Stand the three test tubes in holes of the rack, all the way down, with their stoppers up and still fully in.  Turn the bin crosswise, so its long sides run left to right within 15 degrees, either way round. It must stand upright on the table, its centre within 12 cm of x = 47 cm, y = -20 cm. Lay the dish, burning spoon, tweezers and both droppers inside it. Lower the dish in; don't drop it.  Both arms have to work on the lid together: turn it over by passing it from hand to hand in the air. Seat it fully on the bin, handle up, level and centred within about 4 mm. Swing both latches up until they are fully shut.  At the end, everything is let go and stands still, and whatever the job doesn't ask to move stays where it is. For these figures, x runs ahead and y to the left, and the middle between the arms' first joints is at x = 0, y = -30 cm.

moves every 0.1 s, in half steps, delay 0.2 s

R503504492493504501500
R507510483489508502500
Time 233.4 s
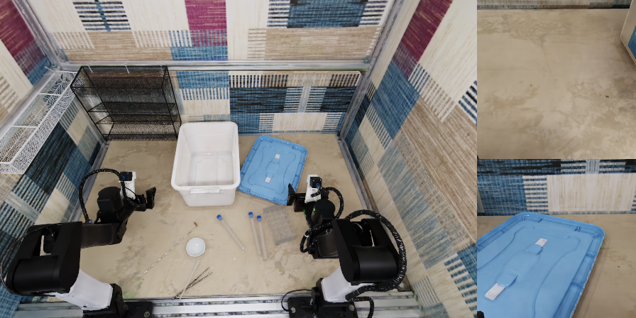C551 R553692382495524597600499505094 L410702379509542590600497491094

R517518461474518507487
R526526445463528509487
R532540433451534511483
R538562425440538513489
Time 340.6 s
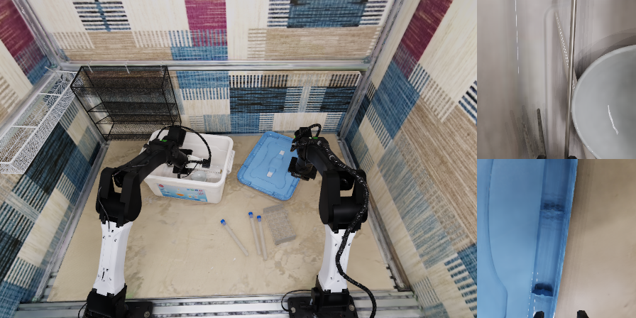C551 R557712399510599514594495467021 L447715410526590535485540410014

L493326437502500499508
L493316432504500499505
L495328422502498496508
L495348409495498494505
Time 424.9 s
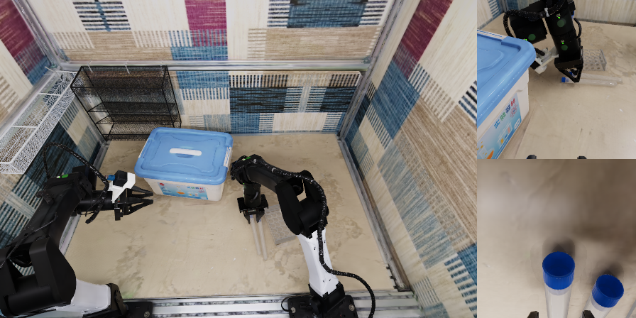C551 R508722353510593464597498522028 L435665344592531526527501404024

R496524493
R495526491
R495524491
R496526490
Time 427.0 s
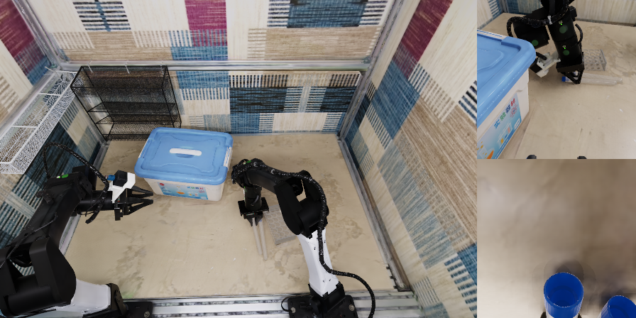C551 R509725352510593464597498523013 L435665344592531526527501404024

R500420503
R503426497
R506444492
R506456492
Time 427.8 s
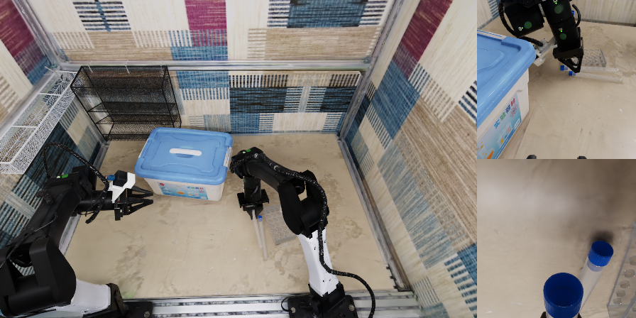C551 R509714353511592462597497523013 L435665344592531526527501404024

R500472503508500503490
R500472503508500503490
R498472504508500503490
R498474504508500503490
R500474503508500503490
R500474503508500503490
R500474503508500503490
R498474501508500503490
R498474501505500503490
R498478501505500503490
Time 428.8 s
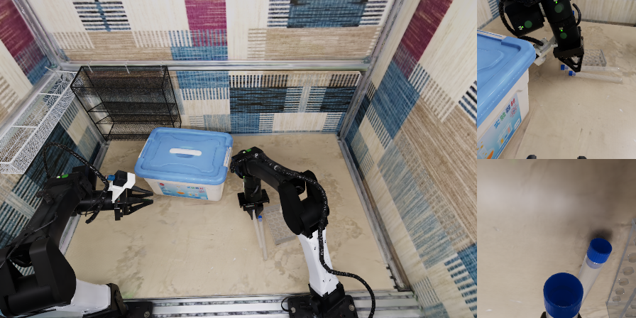C551 R509714353511592462597497523013 L435665344592531526527501404024

R500486500
R498488501
R498488501
R498488501
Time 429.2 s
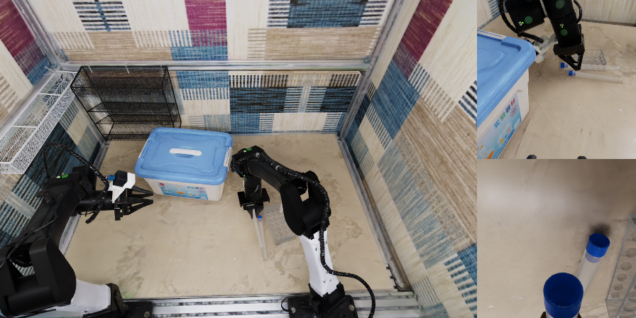C551 R509712353511592463597498523013 L435665344592531526527501404024

R500488500
R500488500
R500488500
R500490500
R500490500
R500492500
R500494500
R500496500
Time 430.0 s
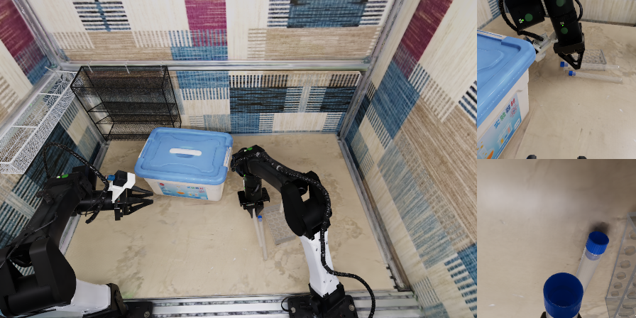C551 R509711353510593464597498523013 L435665344592531526527501404024

R500496500
R500484500508500501490
R500470500517502501490
R500434503539504506490
R501408507558506508490
R501390513574508509490
R496384520586510510490
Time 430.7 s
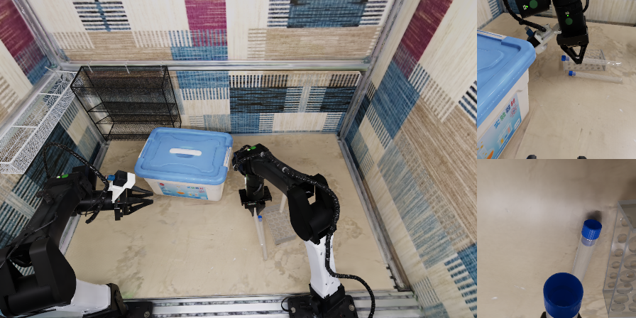C551 R509705353507596472598499522013 L435665344592531526527501404024

R505406524590512509490
R512424532592514508490
R520444538594516508490
R524450546596518509490
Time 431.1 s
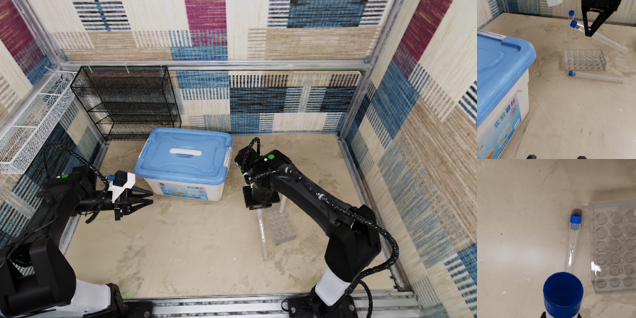C551 R511686351501599510598497521013 L435665344592531526527501404024

R524450548598518512490
R523440551603518514490
R520434554605518517490
R522428553605518517490
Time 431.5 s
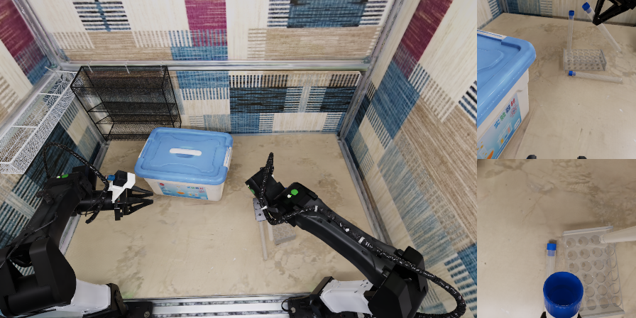C551 R518681350501588548598491516013 L435665344592531526527501404024

R522438558595516518490
R523448562587516517490
R520468565571514518490
R520484565560512517490
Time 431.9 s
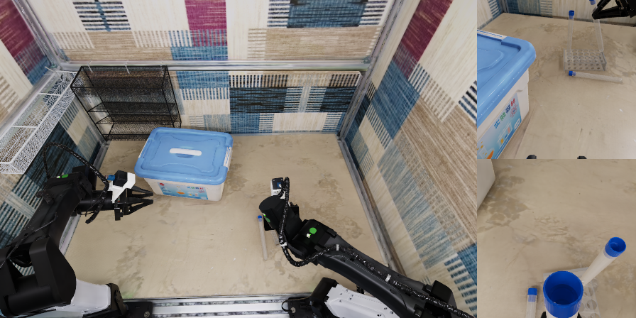C551 R524679353500562578599488510013 L435665344592531526527501404024

R510480555549508516490
R498474544541506517490
R486466533534502518490
R487466525527502519490
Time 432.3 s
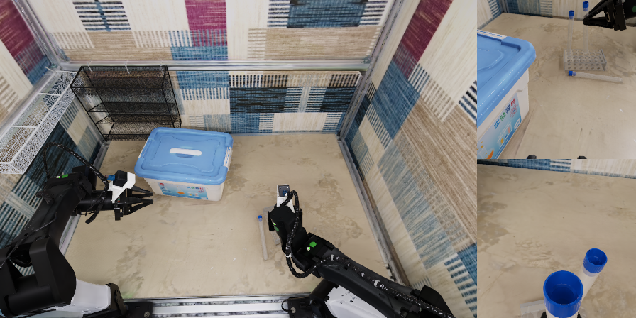C551 R529685359503547588599486504013 L435665344592531526527501404024

R490466519523502517490
R492468515519502515490
R493472514516502512490
R495476512513504512490
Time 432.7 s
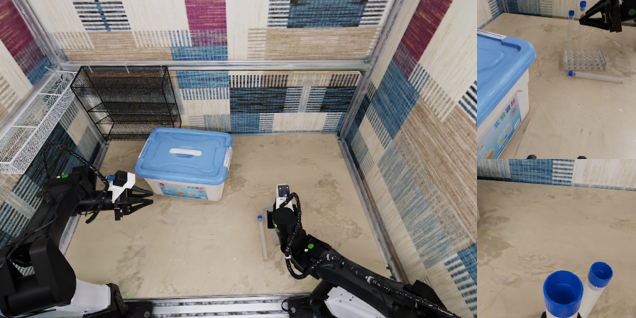C551 R528684361501541591599488504013 L435665344592531526527501404024

R495478512513504512490
R494478511513504512490
R494476511513502512490
R495476512513502512490
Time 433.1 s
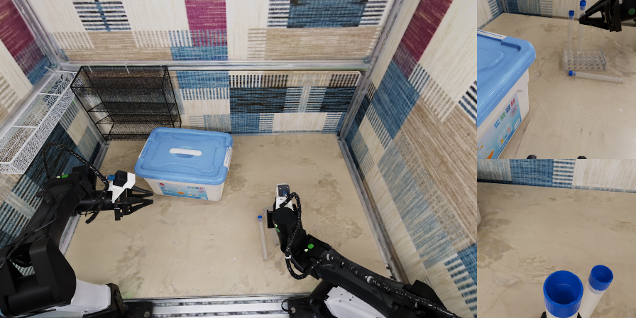C551 R528684362501541591599488504013 L435665344592531526527501404024

R495476512513504512490
R495476510513504512490
R494476511515504511490
R494476511515504511490
R496476511515504511490
R496476511513504512490
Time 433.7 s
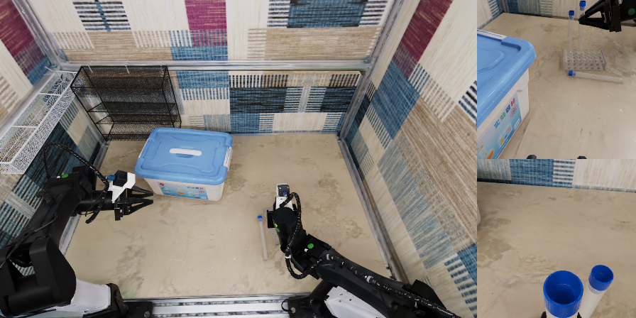C551 R528684362501541591599489504013 L435665344592531526527501404024

R498476510513504512490
R495476510513504512490
R495478510513504512490
R495476510513504512490
R495476510515504511490
R495476510515504511490
R496476511515504511490
R498478510512504511490
R498478510512504511490
R497478508512504511490
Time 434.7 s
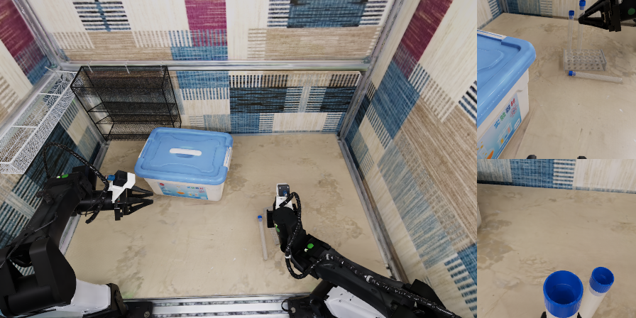C551 R528684362501540592599489504013 L435665344592531526527501404024

R497478508512504511490
R497478508512504511490
R497478508512504511490
R497480508512504511490
R497480508512504511490
R498482510511504509490
R499482508509504508490
R499484508509504508490
R498484507509502508490
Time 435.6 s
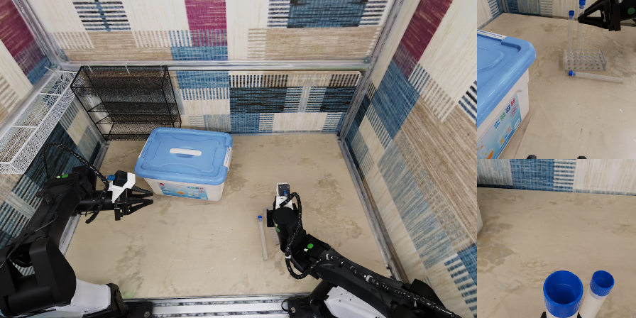C551 R528683362500539592599490504013 L435665344592531526527501404024

R498484507509502508490
R498484507509502508490
R498484507509502508490
R498484507509502508490
R497484505509502508490
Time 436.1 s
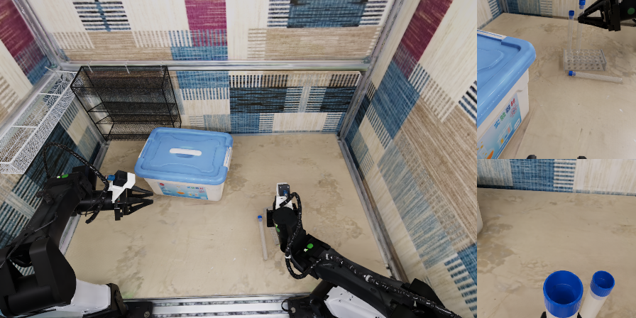C551 R527683362500539592599490504013 L435665344592531526527501404024

R497484505508502506490
R498484507508502506490
R500484506508504506490
R500484506508502506490
R498484507508502506490
R500484506508504506490
R497484505508502506490
R498484507508502506490
R500484506508504506490
R500484506508502506490
R498484507508502506490
R500484506508504506490
R497484505508502506490
R498484507508502506490
R501484507508504506490
R498484507508502506490
R497484505508502506490
R498484507508502506490
R497484505508502506490
R498484507508502506490
R497484505508502506490
R497488505508502506490
R494490505507502508490
R492492507507502508490
R492492507507502508490
R495490507507502508490
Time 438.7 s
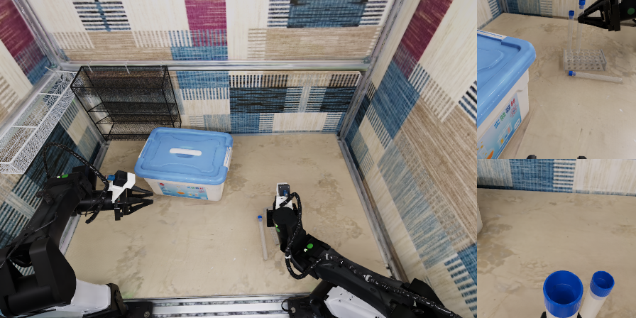C551 R528683362501539592599490504013 L435665344592531526527501404025

R495486507508502509490
R495484507508502509490
R495484507508502509490
R495484507508502509490
R495484507508502509490
R495484507508502509490
R497486505508502509490
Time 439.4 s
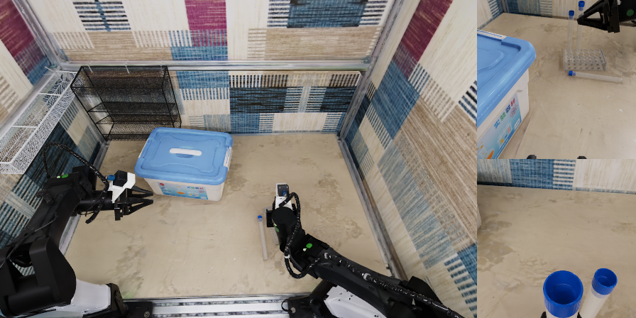C551 R527684362501540592599489504013 L435665344592531526527501404025

R498488504507502508490
R498492501504502505490
hold
hold
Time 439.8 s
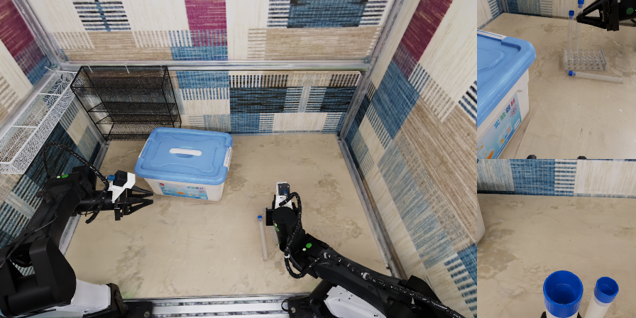C551 R527682363500537593600493503013 L435665344592531526527501404025

hold
hold
R500504497
R502508496
R502514496
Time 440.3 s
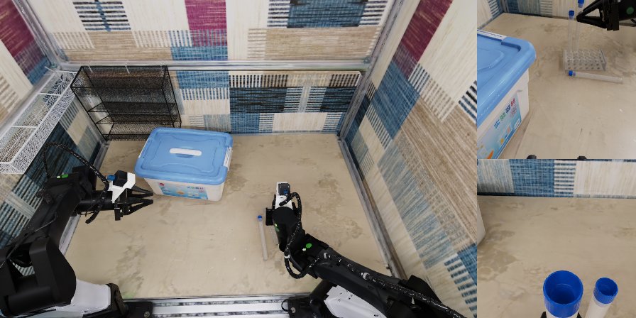C551 R527682363500537593600493502013 L435665344592531526527501404025

R500516497
R499516498
R500516500
R500516500
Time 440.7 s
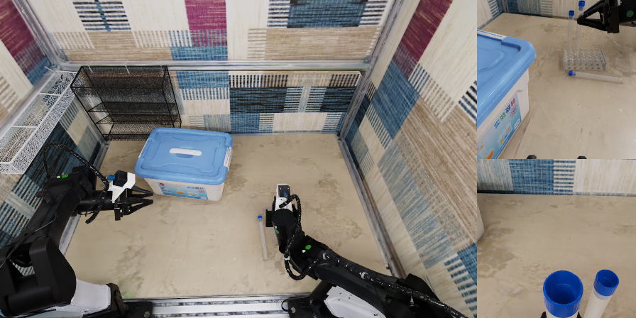C551 R527684363500537593600493502013 L435665344592531526527501404025

R500516500
R501510502
R500510500
R500512500
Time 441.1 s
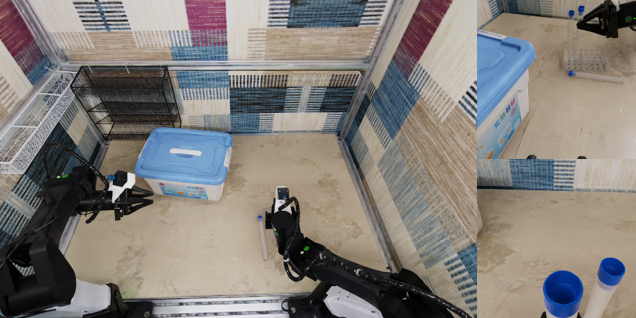C551 R527687362500537593600493502013 L435665344592531526527501404025

R501512502
R500512500
R500512500
R501510502
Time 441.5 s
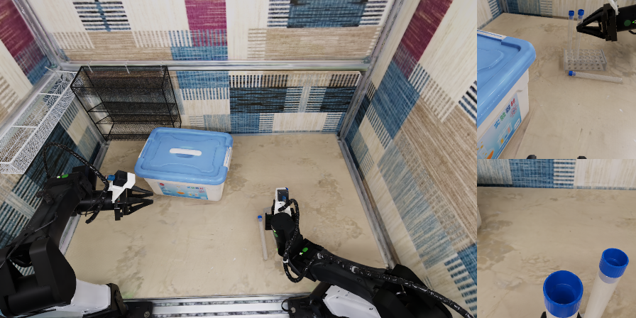C551 R527689362500537593600493502013 L435665344592531526527501404025

R500512500
R500512500
R501510502
R501510502
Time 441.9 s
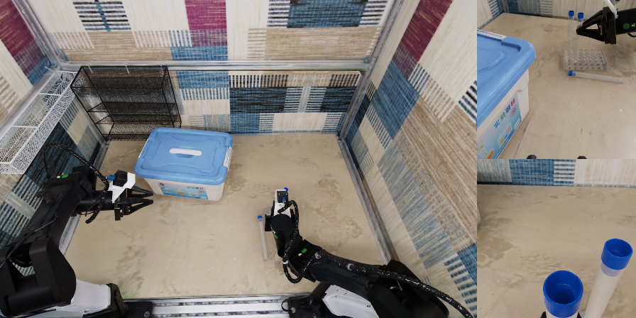C551 R527691362500537593600493502013 L435665344592531526527501404025

R501508502
R501506502
hold
hold
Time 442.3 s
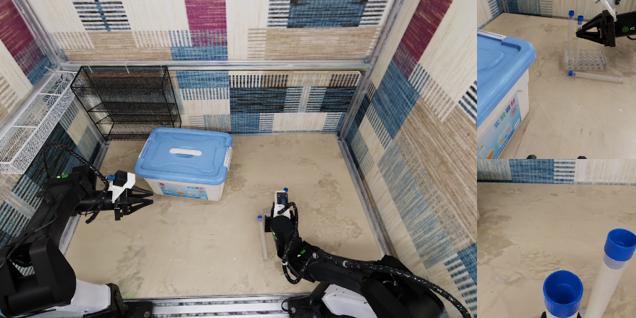C551 R527693362500537593600493502013 L435665344592531526527501404025

hold
R500502500500498500523
R500502500500498500523
R499502498500498500519
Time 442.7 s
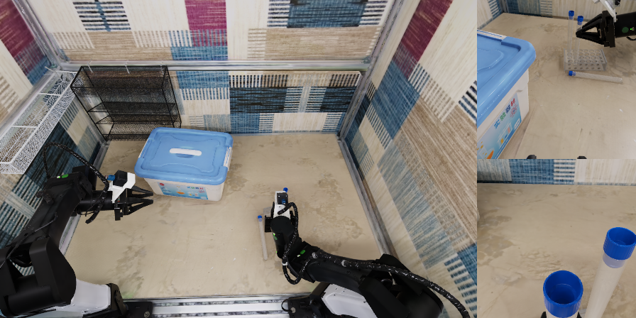C551 R527693362500536593600493502015 L435665344592531526527501404025

hold
hold
hold
hold
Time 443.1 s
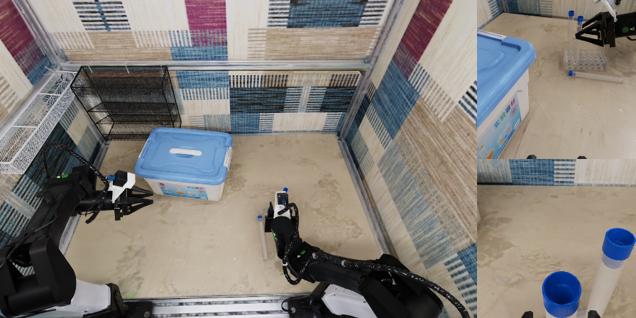C551 R527693362500536593600494502035 L435665344592531526527501404025

hold
R499496487
R499490474
R500476455486500496500
R504470441472502495500
R496486447450506488500
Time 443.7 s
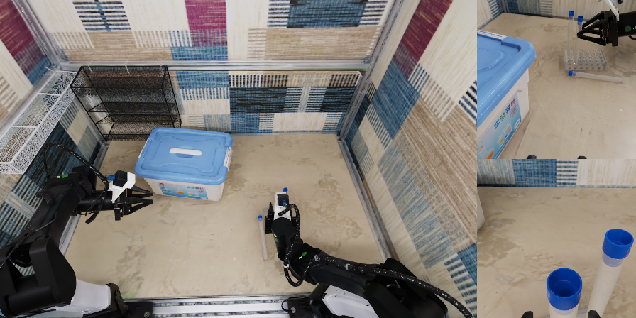C551 R526691360498535594600495504035 L435665344592531526527501404025

R492512457430510481500
R487548461414510471495
R487572455404508467495
R487570448403506471495
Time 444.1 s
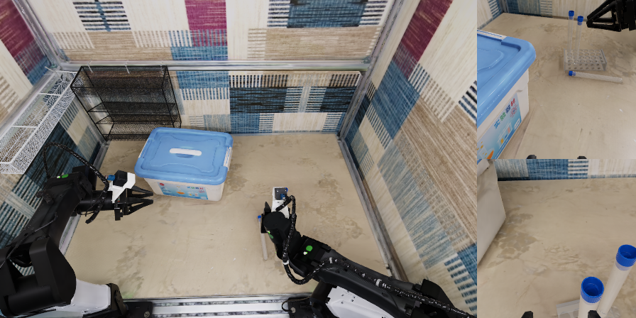C551 R521683356496550587600498505034 L435665344592531526527501404025

R485556447405506477500
R491554447407508478500
R499558448407508478500
R511564448407506478500
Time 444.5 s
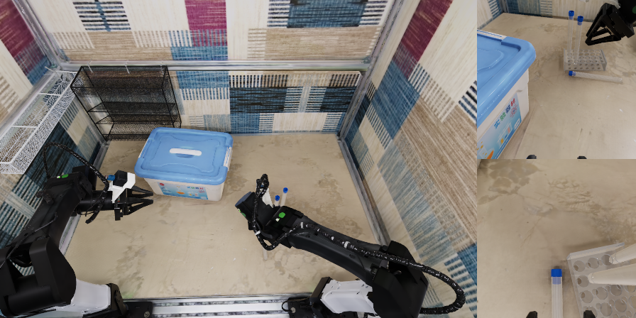C551 R513693353505582557599488507029 L435665344592531526527501404025

R516564449405506479500
R520560450411504480500
R522554452418500482500
R522540452430498484500
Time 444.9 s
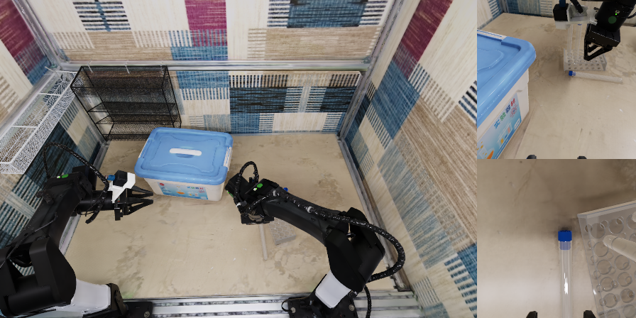C551 R511704351515597519598484508029 L435665344592531526527501404025

R523528453437496486500
R521514458450496488500
R521506460458496489500
R521498460467496489500
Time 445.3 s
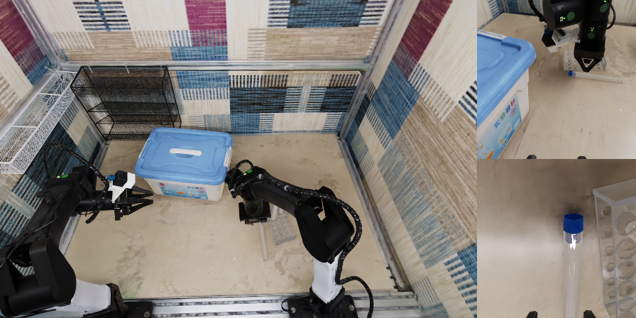C551 R512713349519598490598482511029 L435665344592531526527501404025

R521492463472496490500
R521490466478498490500
R522488470481498490500
R520490472481498490500
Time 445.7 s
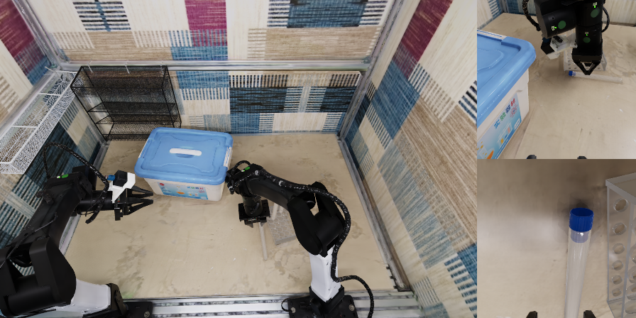C551 R512715347520596482598483513029 L435665344592531526527501404025

R522490473481498490500
R522490473482498492500
R523490472484498490500
R523490472484498490500
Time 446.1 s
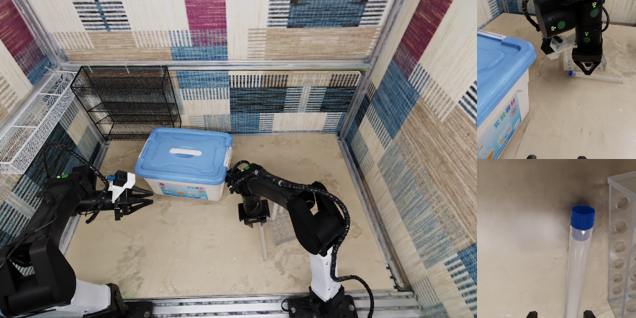C551 R511715347520596481598483514029 L435665344592531526527501404025

R520490472484498490500
R522490470484498490500
R520490472484498490500
R520490472484498490500
R520488472484498490500
R520490472484498490500
R520490472484498490500
R520490472484498490500
R520490472484498490500
R520490472484498490500
R520490474484498490500
R517492477486500491500
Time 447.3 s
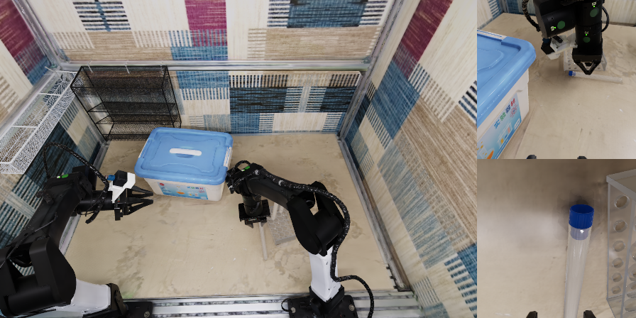C551 R512715346520596481598483514029 L435665344592531526527501404025

R515494481489500494500
R514496483492500494500
R514496485493500495500
R512496487493500495500
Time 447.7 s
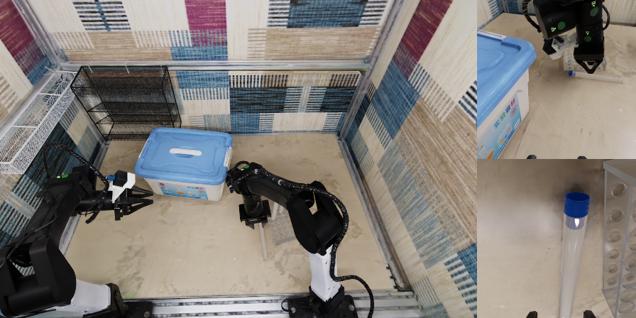C551 R513714345522595477597481515029 L435665344592531526527501404025

R512496487493500495500
R512496487493500495500
R512496487493500495500
R512496487493500495500
R511496488493500495500
R508496491
R505498493
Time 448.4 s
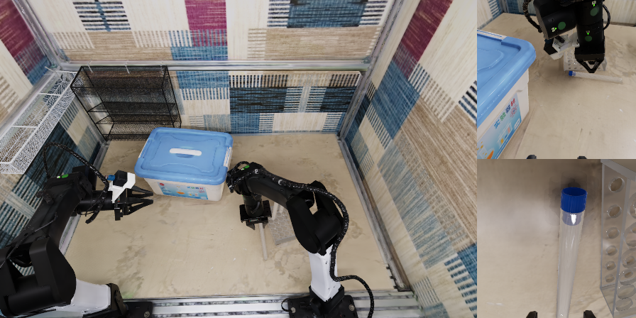C551 R514714344523594476597481515029 L435665344592531526527501404025

hold
hold
hold
hold
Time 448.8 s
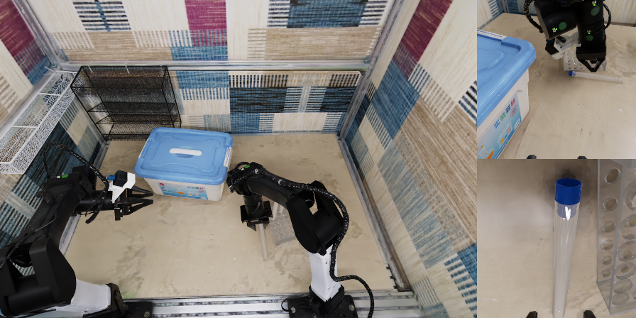C551 R514714343524594474597480516029 L435665344592531526527501404025

hold
R502506499
R503512497
R503512497
R505518496500502500500
R506522498
R504522499
R503524500
R502526499
R503524497
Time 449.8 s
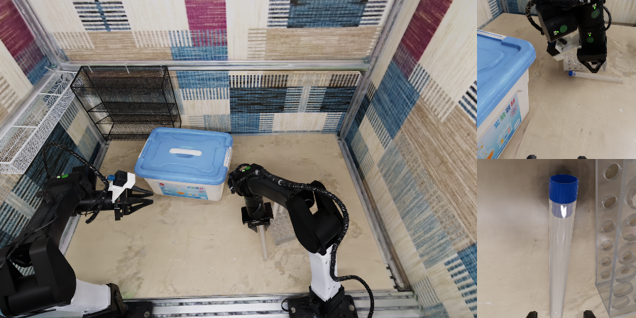C551 R515715342524593473597480515029 L435665344592531526527501404025

R503526497501502502500
R503526500
R502524499
R502524499
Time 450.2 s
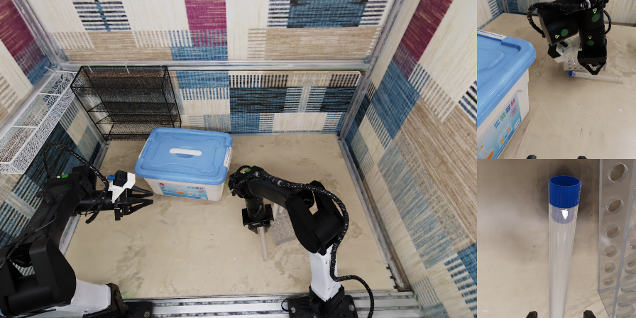C551 R516717342524593473597480515029 L435665344592531526527501404025

R503526497
R503526497
R503526497
R502526499
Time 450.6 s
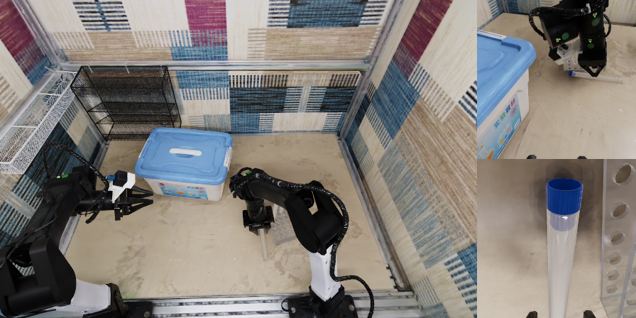C551 R516720341524593473597480515029 L435665344592531526527501404025

R502526499
R503526497
R503528497
R503524497
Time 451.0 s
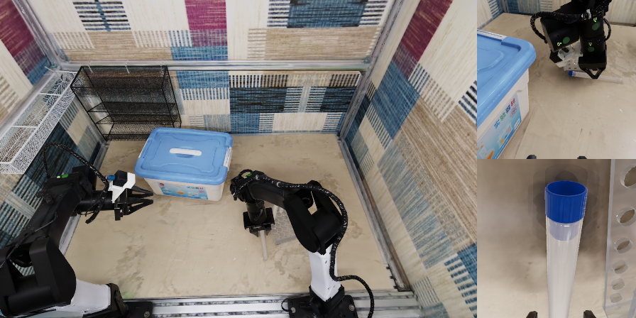C551 R517722341523593473597480515029 L435665344592531526527501404025

R503526497
R503526497
R503526497
R504526499
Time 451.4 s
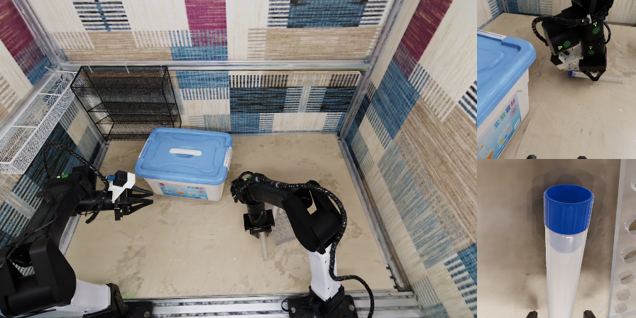C551 R517724340523594473597480515029 L435665344592531526527501404025

R504526499
R500500500
R500500500500500500500
R500500500
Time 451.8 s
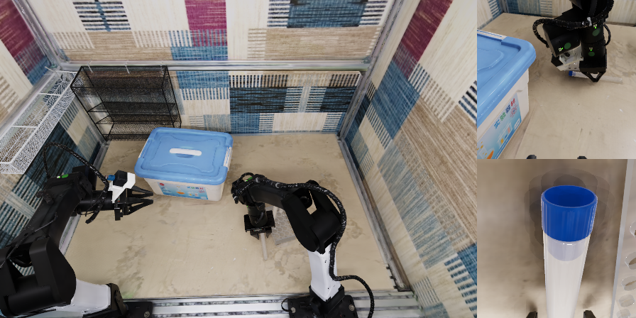C551 R517725340523593473597480515029 L435665344592531526527501404025

hold
R500500500500500500483
R500502500500500500483
R500502500500500500478
R500502500500500500486
R500502500500500500487
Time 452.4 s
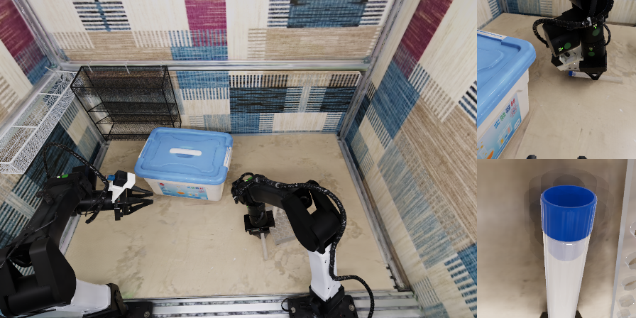C551 R517725340523593473597480514014 L435665344592531526527501404025

R500502500500500500487
R500502500500500500487
R498488501
R498472501
R495446504
R494422505
R497420503
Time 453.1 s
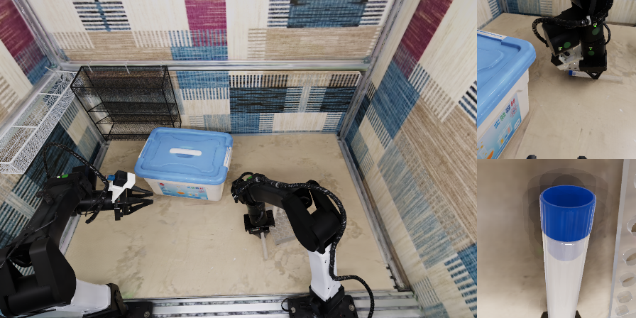C551 R517724340523593473597480515013 L435665344592531526527501404025

R500426497
R506444492
R506458492
R503468495
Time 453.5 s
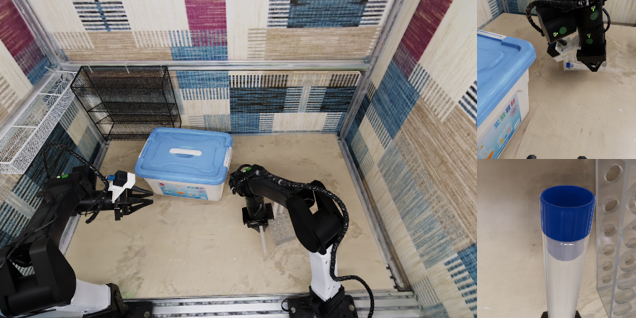C551 R516715342523593472597480515013 L435665344592531526527501404025

R500474497
R497476500
R498478501505500503490
R497478503505500503490
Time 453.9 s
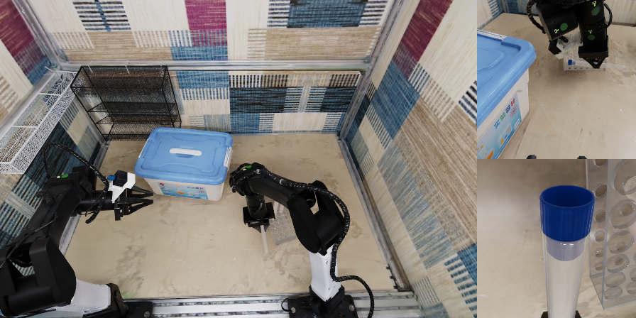C551 R517714341525592471597479515013 L435665344592531526527501404025

R497478503505500503490
R497478503505500503490
R498480501505500503490
R498480501505500503490
R498480501505500503490
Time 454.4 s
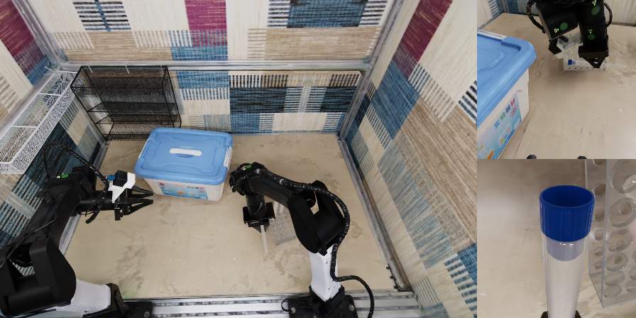C551 R517713341525592471597479515013 L435665344592531526527501404025

R498480501505500503490
R498480501505500503490
R498480501505500503490
R498482501505500503490
R498488501
R498494501
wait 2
